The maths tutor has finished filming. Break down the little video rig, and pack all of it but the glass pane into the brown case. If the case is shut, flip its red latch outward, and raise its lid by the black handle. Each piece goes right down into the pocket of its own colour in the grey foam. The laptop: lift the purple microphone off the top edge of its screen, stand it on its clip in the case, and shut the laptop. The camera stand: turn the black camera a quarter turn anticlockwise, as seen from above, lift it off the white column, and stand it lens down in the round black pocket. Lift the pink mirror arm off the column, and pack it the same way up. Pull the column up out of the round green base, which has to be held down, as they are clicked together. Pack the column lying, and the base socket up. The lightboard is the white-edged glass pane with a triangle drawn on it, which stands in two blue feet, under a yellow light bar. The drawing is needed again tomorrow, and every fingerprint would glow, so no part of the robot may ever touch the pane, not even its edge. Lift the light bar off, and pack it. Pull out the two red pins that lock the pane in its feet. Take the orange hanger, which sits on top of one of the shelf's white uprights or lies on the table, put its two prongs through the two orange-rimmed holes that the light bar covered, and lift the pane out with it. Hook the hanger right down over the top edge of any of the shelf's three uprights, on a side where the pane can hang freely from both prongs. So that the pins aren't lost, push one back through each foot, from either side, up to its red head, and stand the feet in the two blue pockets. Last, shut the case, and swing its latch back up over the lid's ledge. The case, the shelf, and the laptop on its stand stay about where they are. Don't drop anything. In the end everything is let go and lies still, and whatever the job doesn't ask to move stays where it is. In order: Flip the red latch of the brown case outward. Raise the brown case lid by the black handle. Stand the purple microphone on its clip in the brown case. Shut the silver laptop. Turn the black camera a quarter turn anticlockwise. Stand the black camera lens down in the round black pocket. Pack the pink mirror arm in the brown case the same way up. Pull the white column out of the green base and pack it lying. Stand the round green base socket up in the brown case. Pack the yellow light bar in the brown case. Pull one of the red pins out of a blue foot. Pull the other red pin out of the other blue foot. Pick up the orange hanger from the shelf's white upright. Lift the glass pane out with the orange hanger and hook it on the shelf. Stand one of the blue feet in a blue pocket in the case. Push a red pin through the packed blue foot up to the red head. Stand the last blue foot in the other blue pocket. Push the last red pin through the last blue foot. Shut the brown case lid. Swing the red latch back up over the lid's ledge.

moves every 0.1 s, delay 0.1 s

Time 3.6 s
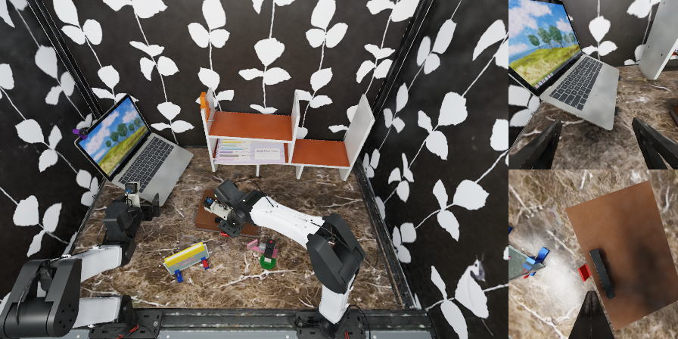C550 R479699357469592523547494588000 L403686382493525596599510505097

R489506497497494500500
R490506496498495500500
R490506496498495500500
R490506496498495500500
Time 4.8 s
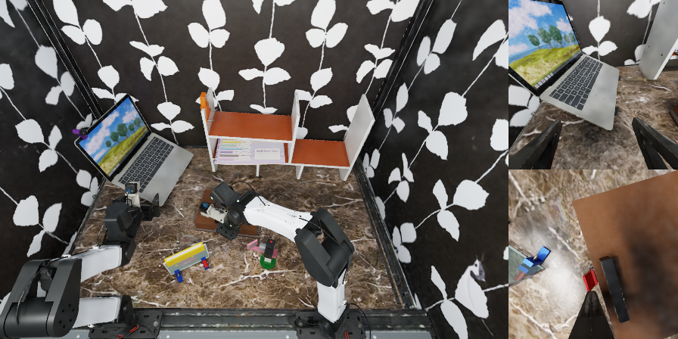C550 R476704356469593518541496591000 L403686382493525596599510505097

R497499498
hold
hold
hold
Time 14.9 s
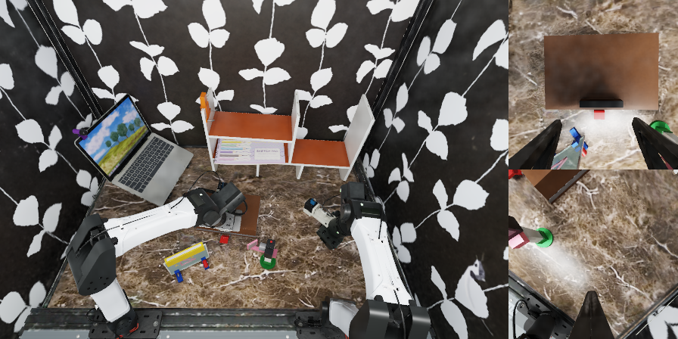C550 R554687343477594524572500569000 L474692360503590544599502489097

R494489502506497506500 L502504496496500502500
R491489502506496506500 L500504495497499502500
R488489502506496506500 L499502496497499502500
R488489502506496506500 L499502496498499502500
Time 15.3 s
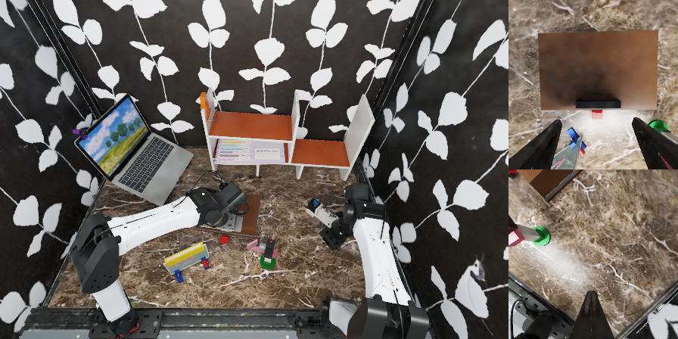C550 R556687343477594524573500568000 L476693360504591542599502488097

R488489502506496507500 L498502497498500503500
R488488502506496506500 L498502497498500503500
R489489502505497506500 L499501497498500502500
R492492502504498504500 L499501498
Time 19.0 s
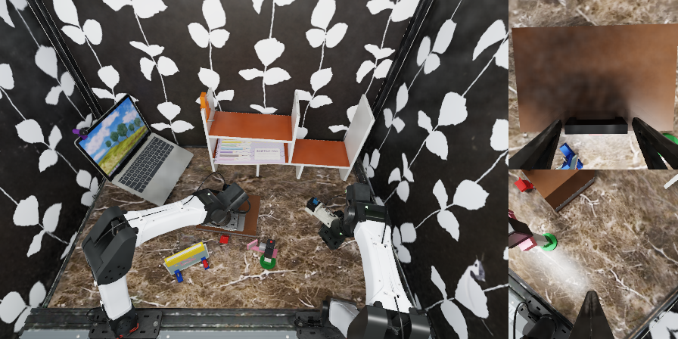C550 R553684343471592528571501570000 L477701364505592540599501488097

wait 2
L500500500500500500495
L500500500500500500495
L500500500500500500492
L500500500500500500492
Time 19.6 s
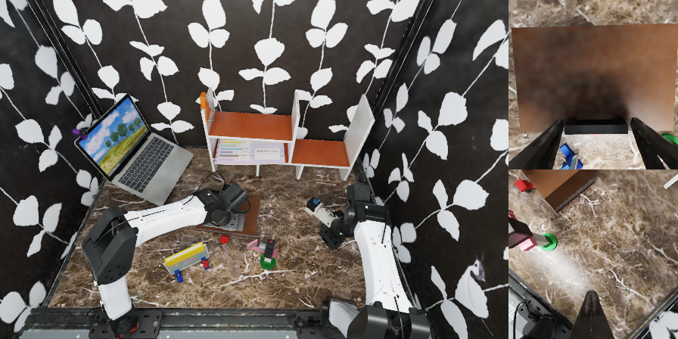C550 R553684343471592528571501570000 L477701364505591540599501487092

L500500500500500500492
L500500499500500500492
L500500500500500500492
L500499500500500500492
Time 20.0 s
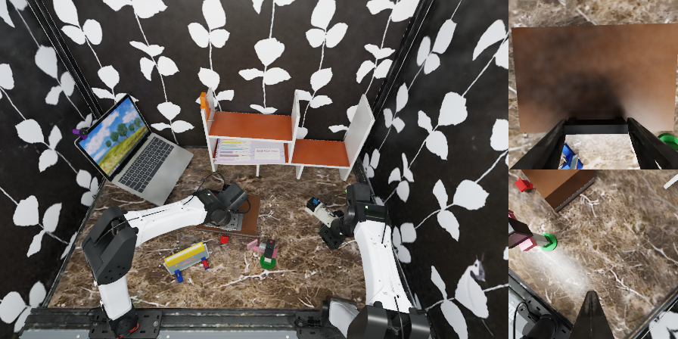C550 R553684343471592528571501570000 L477701364504592540599501487081

L501499500501500500492
L501499500501500500492
L501499500500500500495
L500499501500500500495
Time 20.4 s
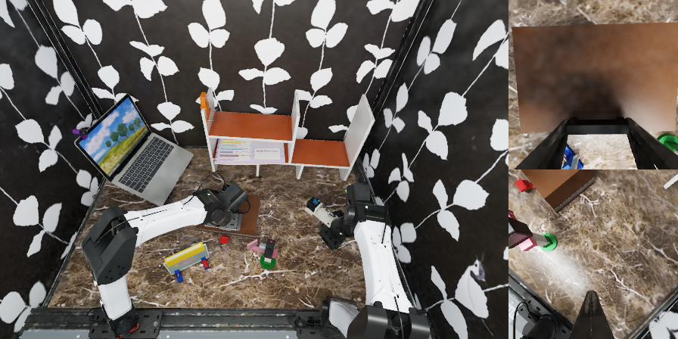C550 R553684343471592528571501570000 L477702364504592540599501488076

L500499501501500500506
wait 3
L500493503
L501488506
L501481510
L503475512
L503469517
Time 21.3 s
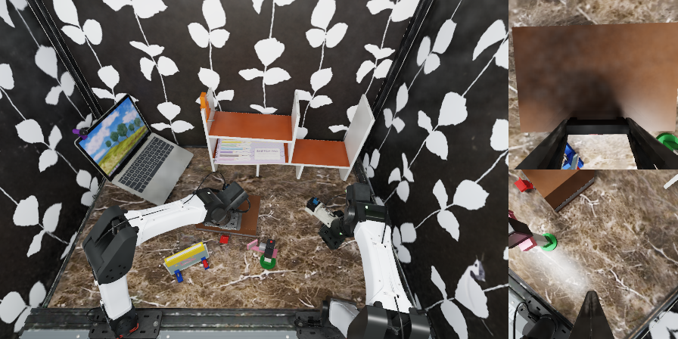C550 R553684343471592528571501570000 L477701365504592538599501488076

L504465521504500499500
L504460527506500498500
L505457532508500498500
L505457536509500498500
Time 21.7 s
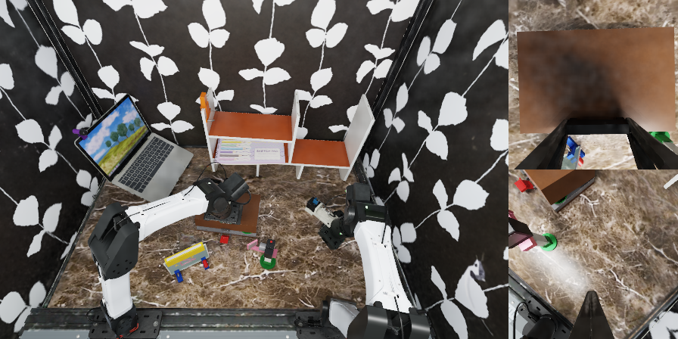C550 R553684343471592528571501570000 L477697367504594533599500487076

L505459539510500499500
L505462541511500499500
L505464543511499499500
L504466544511499499500
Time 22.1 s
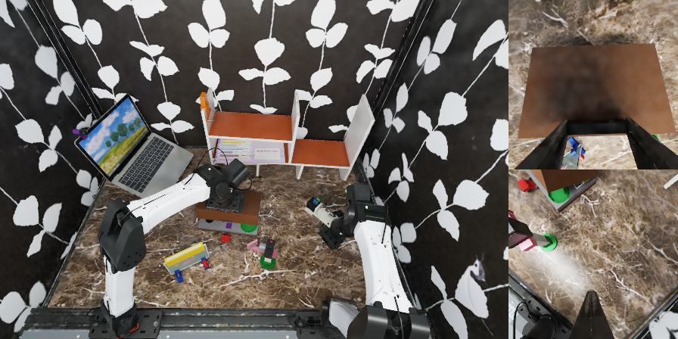C550 R553684343471592528571501570000 L479690374505595532599499486076

L503467543511499499500
L500471535511499499500
L499474532511498499500
L499476530510498499500
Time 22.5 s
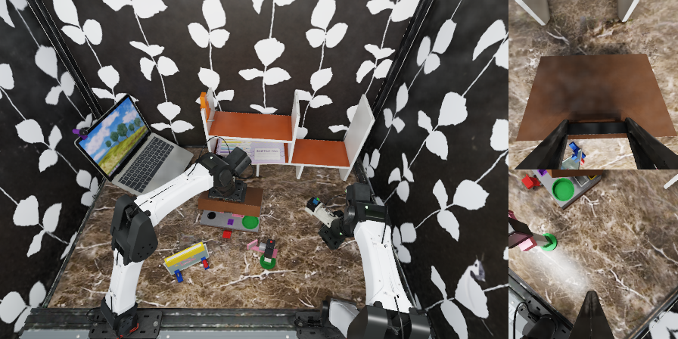C550 R553684343471592528571501570000 L481687381506594533599499486076

L499475532511498499500
L499476531511498499500
L499478529511498499500
L499479529511498499500
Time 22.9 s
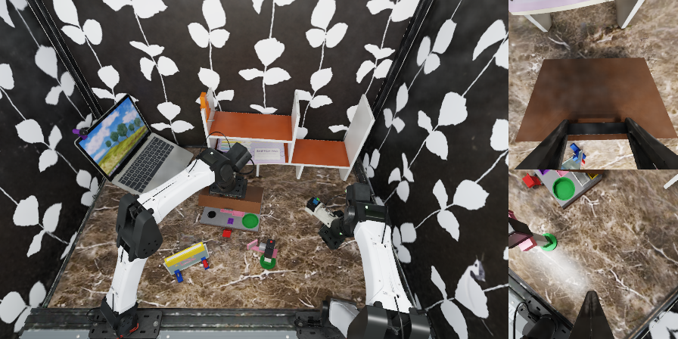C550 R553684343471592528571501570000 L481685384506594533599499486076

L499480530511498499500
L499480531511498499500
L499481529511498499500
L499482526510498499500
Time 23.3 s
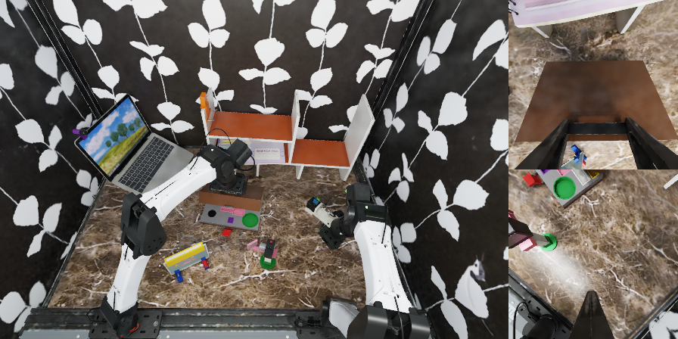C550 R553684343471592528571501570000 L481684386505594533599500485076

L498483523510497498500
L498483522510497498500
L498483521510497498500
L498483521510497498500
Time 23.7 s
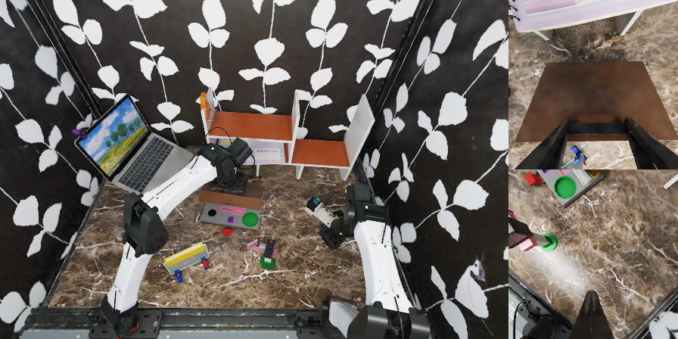C550 R553684343471592528571501570000 L482684387505594533599500485076

L498483521510497498500
L498485519510497498500
L499486514508498499500
L500488509506499499500
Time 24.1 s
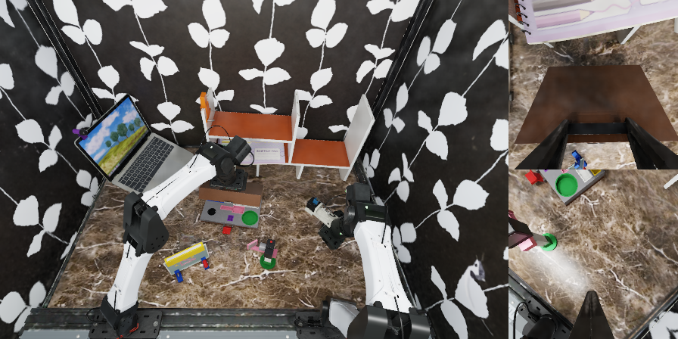C550 R553684343471592528571501570000 L481683391505593537599500486076

L501490504504500499500
L501492500
L501493499
L501493499
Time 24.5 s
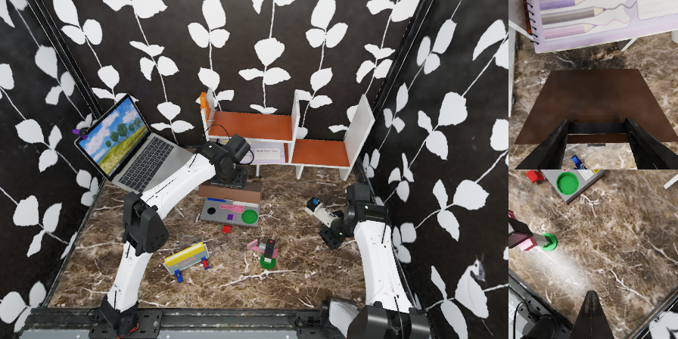C550 R553684343471592528571501570000 L481682393506591540599500487076

L501494498
L501494498
L501494498
L500494497
L499495493
L498495488
L497495489
L496496486498500500500
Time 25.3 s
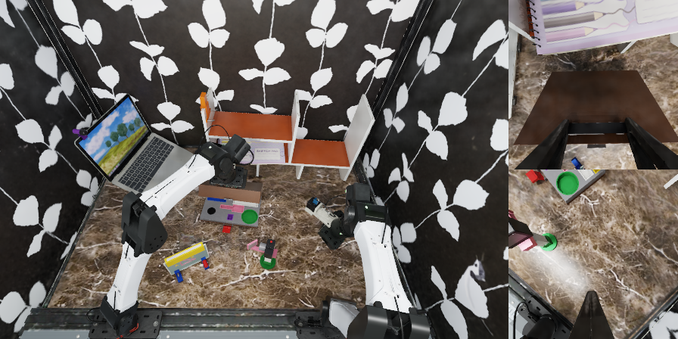C550 R553684343471592528571501570000 L481682393506590542599500487076

L495496483496500501500
L495497480494500501500
L495497480494500501500
L494498477491501501500
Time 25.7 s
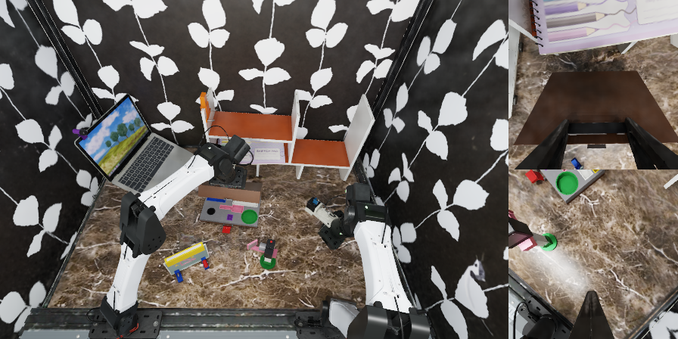C550 R553684343471592528571501570000 L481682393505590543599500488076

L493499475488501501500
L494499476487501502500
L494500477485502502500
L496505480486502502500
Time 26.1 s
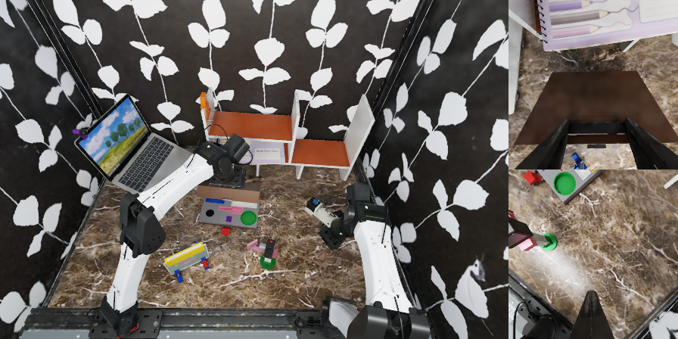C550 R553684343471592528571501570000 L479679391504591541599500489076

L499512483487502501500
L500517483488503501500
L501517483488503501500
L501517483488503501500
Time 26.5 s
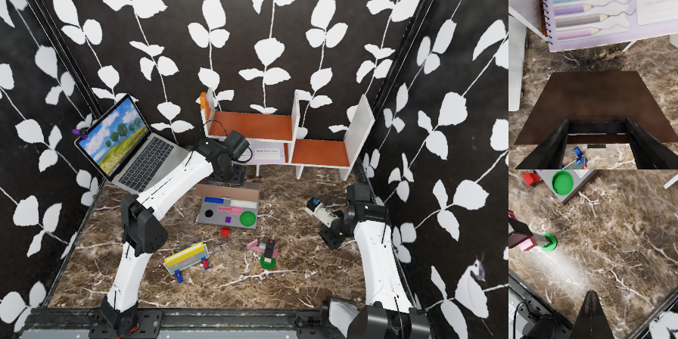C550 R553684343471592528571501570000 L479677391504592540599500489076

L501517483489503501500
L500516483490502501500
L500513485491502501500
L500510488493502501500
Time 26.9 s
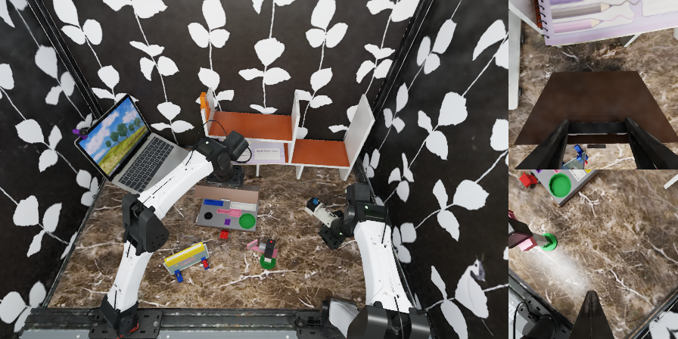C550 R553684343471592528571501570000 L479679390504593535599500489076

L501508492496501501500
L501504496
L501503498
L501503498
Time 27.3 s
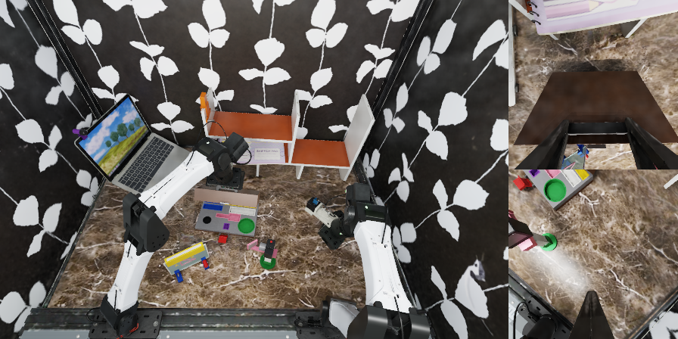C550 R553684343471592528571501570000 L478680388504595531599500488076

L501503498
L501503498
L501503498
L501503499
L501503499
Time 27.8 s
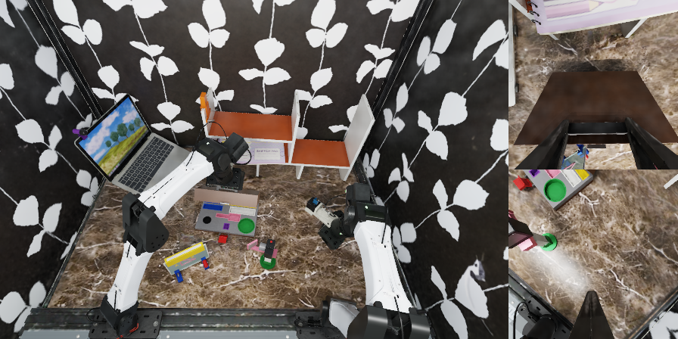C550 R553684343471592528571501570000 L478680388504595532599500488076

L501503499
L501502499
L501502499
L501502499
L501502499
L501502499
L501502499
L500501500499500500521
L500500500500500500521
L499500501500500500514
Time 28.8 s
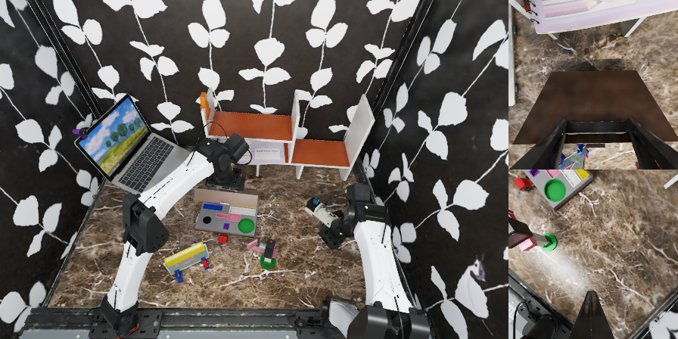C550 R553684343471592528571501570000 L479680387504595531599500487089

L494500505
L492500507
L492500507
L492500507
L494500506
L494500505
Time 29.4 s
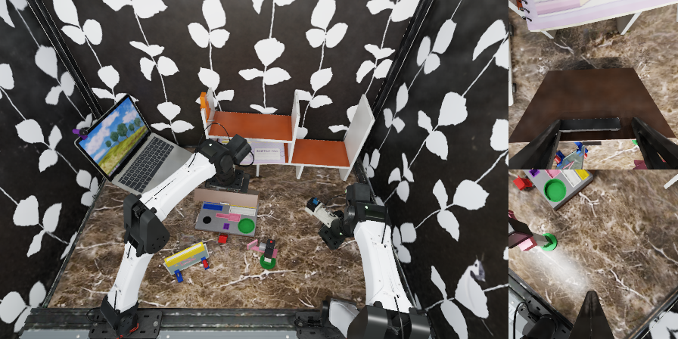C550 R553684343471592528571501570000 L480680386504595531599500486096

L497500504
L499500502
hold
L500491494502500499500
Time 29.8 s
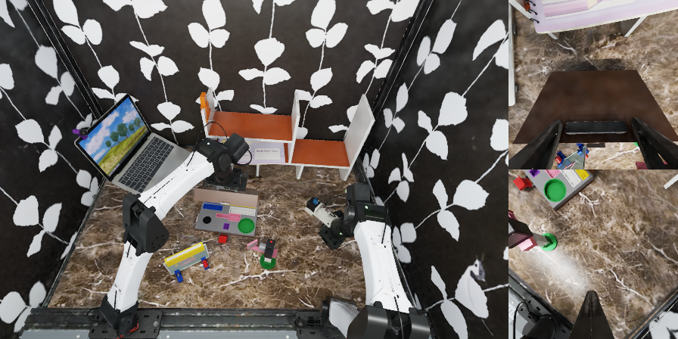C550 R553684343471592528571501570000 L479681387504595531599500487096

L499482488505500499500
L498479478507500499500
L497475472510499498500
L498485467513499497500
L498499466513499497500
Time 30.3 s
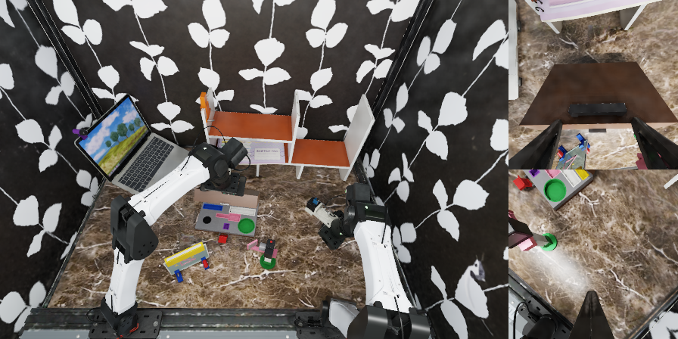C550 R553684343471592528571501570000 L477678380504594534599501486096

L500504479511498498500
L503510486513497496500
L503514488515497496500
L500512488512497497500
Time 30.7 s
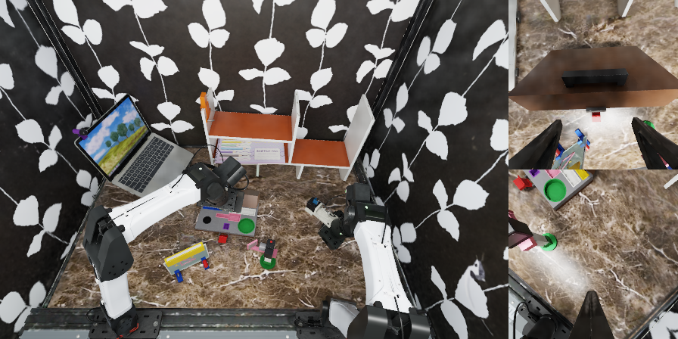C550 R553684343471592528571501570000 L476683369504592540599502485096

L504508493513497495500
L505506501514497494500
L501511499513497496500
L503506501510498497500
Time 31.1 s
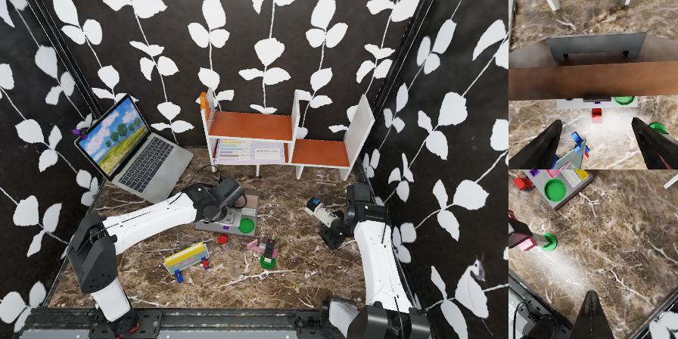C550 R553684343471592528571501570000 L475690363505588546599502485096

L505501508509497496500
L505498512508497496500
L502500512506498498500
L500503511504498499500
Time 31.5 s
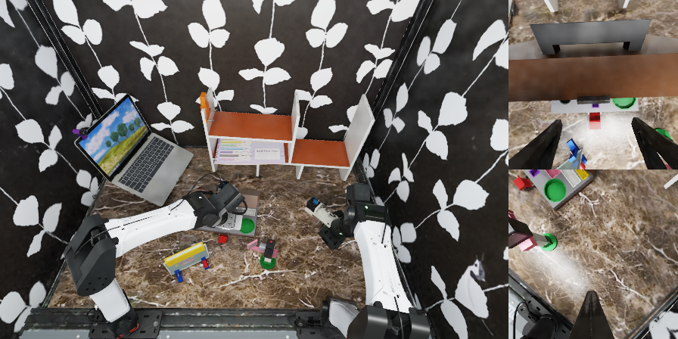C550 R553684343471592528571501570000 L476692364507586551599500486096

L499506510503499500500
L498509510
L498512509
L499512507
